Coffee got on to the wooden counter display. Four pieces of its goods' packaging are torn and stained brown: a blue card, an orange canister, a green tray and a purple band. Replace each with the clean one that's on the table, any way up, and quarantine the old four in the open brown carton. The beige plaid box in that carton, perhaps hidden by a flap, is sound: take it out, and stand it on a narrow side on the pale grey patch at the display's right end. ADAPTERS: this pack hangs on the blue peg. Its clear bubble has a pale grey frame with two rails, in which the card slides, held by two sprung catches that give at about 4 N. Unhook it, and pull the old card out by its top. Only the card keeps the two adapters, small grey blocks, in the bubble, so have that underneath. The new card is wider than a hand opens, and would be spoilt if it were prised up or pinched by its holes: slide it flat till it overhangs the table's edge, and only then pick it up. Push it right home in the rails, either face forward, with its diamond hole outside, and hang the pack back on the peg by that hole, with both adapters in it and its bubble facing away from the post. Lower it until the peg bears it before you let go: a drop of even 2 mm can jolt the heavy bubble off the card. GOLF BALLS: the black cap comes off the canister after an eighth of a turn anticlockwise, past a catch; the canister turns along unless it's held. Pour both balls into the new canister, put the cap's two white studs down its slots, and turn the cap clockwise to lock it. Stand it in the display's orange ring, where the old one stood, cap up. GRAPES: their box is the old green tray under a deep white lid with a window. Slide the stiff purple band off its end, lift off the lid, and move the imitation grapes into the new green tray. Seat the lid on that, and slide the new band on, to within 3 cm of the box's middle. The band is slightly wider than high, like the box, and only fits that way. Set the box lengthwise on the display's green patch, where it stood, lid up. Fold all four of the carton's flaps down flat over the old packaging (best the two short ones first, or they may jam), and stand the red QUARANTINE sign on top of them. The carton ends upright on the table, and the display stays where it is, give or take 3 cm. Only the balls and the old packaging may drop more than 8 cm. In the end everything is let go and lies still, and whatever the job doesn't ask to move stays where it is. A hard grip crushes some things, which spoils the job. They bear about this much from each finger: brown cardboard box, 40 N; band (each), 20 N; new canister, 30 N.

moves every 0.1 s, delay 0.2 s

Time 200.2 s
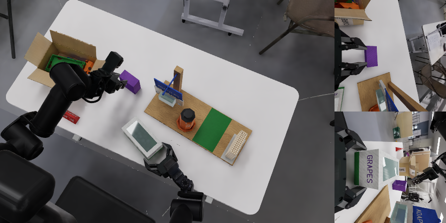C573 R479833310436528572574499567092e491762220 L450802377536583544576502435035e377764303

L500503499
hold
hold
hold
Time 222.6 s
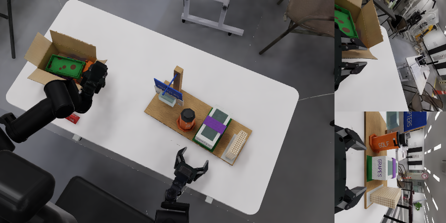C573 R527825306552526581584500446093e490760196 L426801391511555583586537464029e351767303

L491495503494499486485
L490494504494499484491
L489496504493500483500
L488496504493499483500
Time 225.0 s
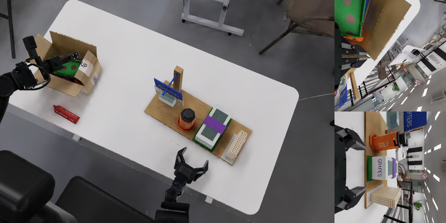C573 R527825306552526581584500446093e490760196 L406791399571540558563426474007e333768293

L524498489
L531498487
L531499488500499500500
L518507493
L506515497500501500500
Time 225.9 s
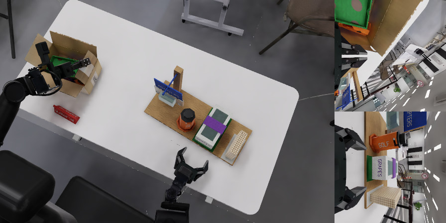C573 R527825306552526581584500446093e490760196 L414795395570543556565428474007e336769292

L493518502499503507500
L492517504499503507500
L496510502499502504500
L499509501499502504500
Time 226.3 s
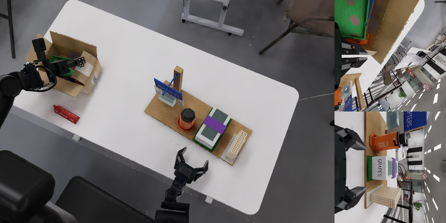C573 R527825306552526581584500446093e490760196 L409799397568550554570434473007e332766297

L502510499499503505500
L502509499499503505500
L501508500500502505500
L501508500500501505500
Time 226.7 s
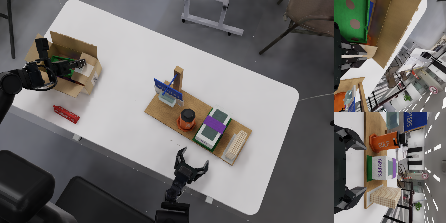C573 R527825306552526581584500446093e490760196 L409803397567555551573438471007e332765299

L502508499499502504500
L502508499499502504500
L501506500499501503500
L501503500
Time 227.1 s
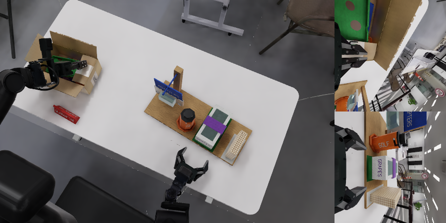C573 R527825306552526581584500446093e490760196 L410806397564559549576443470007e333764301

L500502499
L499502499
L499502499
L499503499
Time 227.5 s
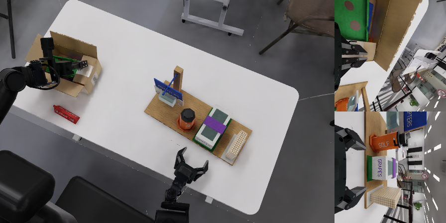C573 R527825306552526581584500446093e490760196 L410806397564560548577443470007e333764302

L499502499
L500502499
L500502499
L500502499
hold
L499503499
L499504499
L500505499
L500505499
L500500500
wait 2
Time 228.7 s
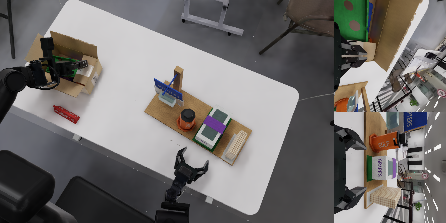C573 R527825306552526581584500446093e490760196 L410806398564560548577443469006e333764303

hold
hold
L490487503501500500525
L480474507501500501525
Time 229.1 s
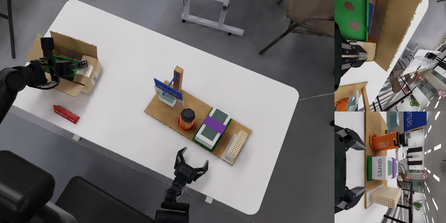C573 R527825306552526581584500446093e490760196 L410806398563560548577444469006e333764303

L471472514503499502516
L469478517504499502500
L470484515503500502500
L470484515502500502500
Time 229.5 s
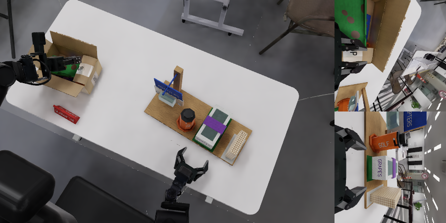C573 R527825306552526581584500446093e490760196 L402800400562562548579446469029e328761304

L468483515502499502500
L469483515503499501500
L469484515503500502500
L468485514502500503500
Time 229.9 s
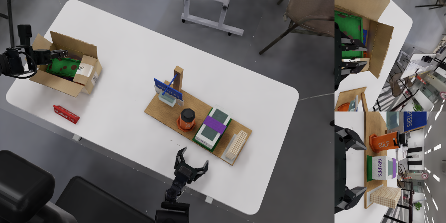C573 R527825306552526581584500446093e490760196 L389795405559563550580450468030e322756307

L469484515503499502500
L470483515503499502500
L468485515503500502500
L469484515503500502500
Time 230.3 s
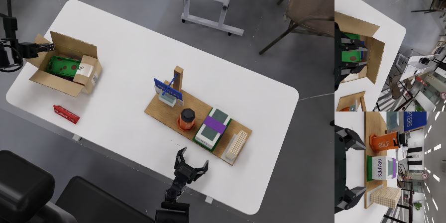C573 R527825306552526581584500446093e490760196 L376791410557565551582454467030e316751309

L469493515503499503500
L470501514502500502500
L472505512502500502500
L484501509
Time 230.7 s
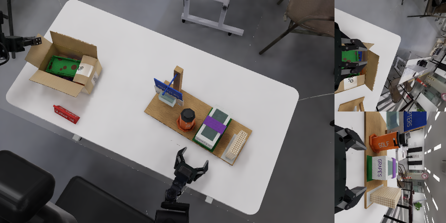C573 R527825306552526581584500446093e490760196 L363788415554565553584458465030e311745311

L496506504
L501512502
L502513501
L503507501
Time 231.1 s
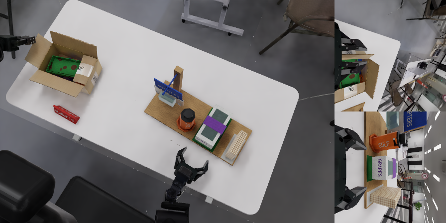C573 R527825306552526581584500446093e490760196 L357792418552566554585461465030e309743312

L504504500
L505503501
L506504500
L506504500
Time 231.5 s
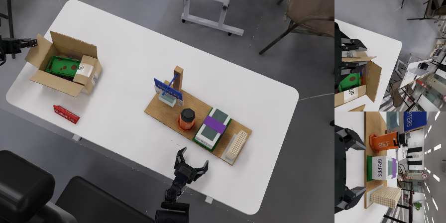C573 R527825306552526581584500446093e490760196 L357797418552566554585461465030e310744311

L505503501
L505503500
L505502501
L504499501
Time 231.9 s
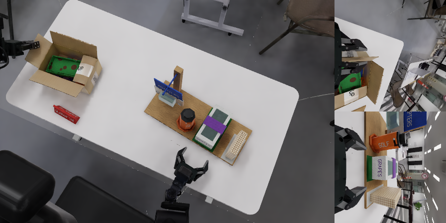C573 R527825306552526581584500446093e490760196 L358799417552566554585461465030e311745311

L503497502
L503496502
L503495502
L502495502
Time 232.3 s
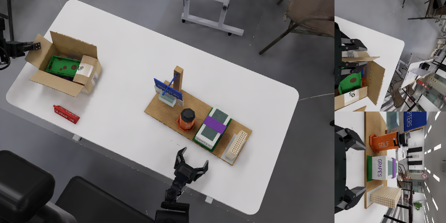C573 R527825306552526581584500446093e490760196 L359801417552566553585461465030e312746311

L502495502
L502497502
L501498501
hold
hold
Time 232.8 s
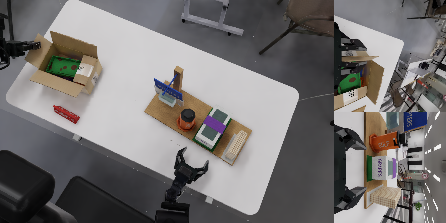C573 R527825306552526581584500446093e490760196 L359800417553566554585460465030e312746311

hold
L500499498500499501492
L500499495500499501492
L503498494503499506484
L505498495505499513485
L509497495506501516489
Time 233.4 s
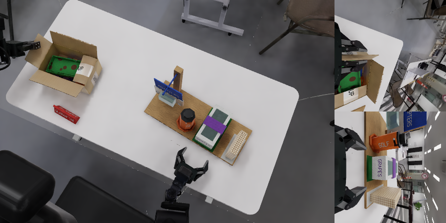C573 R527825306552526581584500446093e490760196 L359799416551566556586463466021e311746310

L510497495506501517500
L509499495506501517500
L509500495506501517500
L509501495506500517500
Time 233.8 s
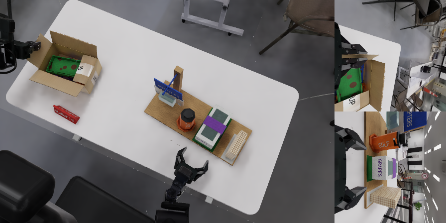C573 R527825306552526581584500446093e490760196 L362797415534570562592487464009e311748308

L510501494506500517500
L511502494506501517500
L511503495506501517500
L511503495506501517500
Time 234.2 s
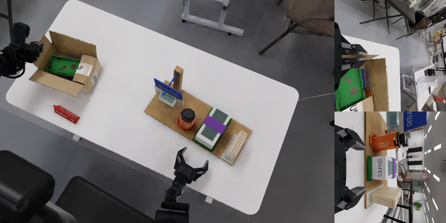C573 R527825306552526581584500446093e490760196 L365796414516570570592514464009e313749309

L511504495505501517500
L512499494505501515500
L514495494505500514500
L516484495503500508500
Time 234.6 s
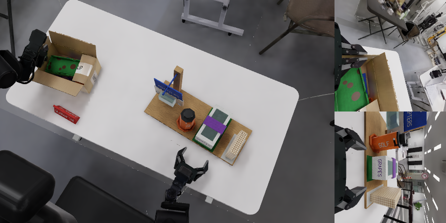C573 R527825306552526581584500446093e490760196 L368797412499565576586539467008e318751311

L518475495
L510480499
L500500500500500500500
L500500500500500500500
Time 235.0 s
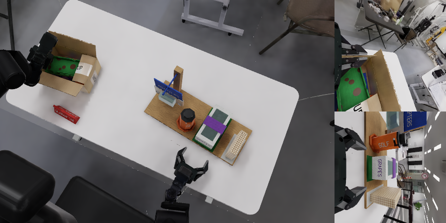C573 R527825306552526581584500446093e490760196 L374791410493562578581549468007e323753313

L500498500
L501496501
hold
hold
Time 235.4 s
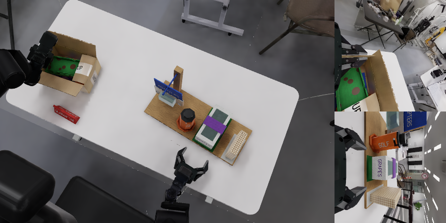C573 R527825306552526581584500446093e490760196 L374790410494562578581549468007e323753313

L490494506
L479489511500498501500
L482501509500497500500
L495517503499499497500
L503521497495500491500
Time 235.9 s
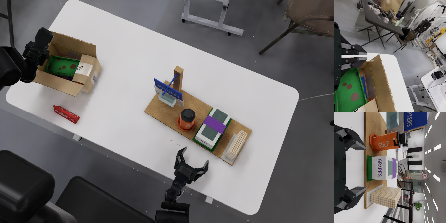C573 R527825306552526581584500446093e490760196 L370788412493562578582549469007e322751314

L507515495492500487500
L506509498492500485500
L505510498492500484500
L502511498492499484500
